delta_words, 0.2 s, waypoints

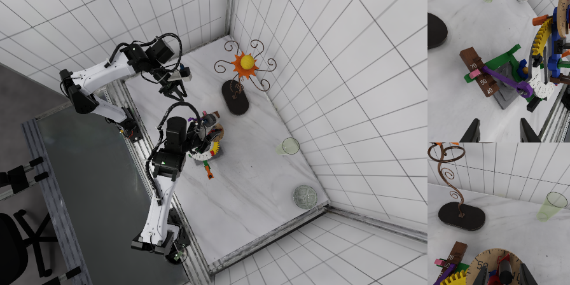R 2 657 164, 72 51 47, 58 -9 -81, 30. L -139 735 332, 61 60 -51, -23 -48 -85, 39. Camera 976, 0 98 17, 100 0 0

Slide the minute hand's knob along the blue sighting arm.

R right 2 down 5 tipnear 1 close 1 L right 0 tipaway 0
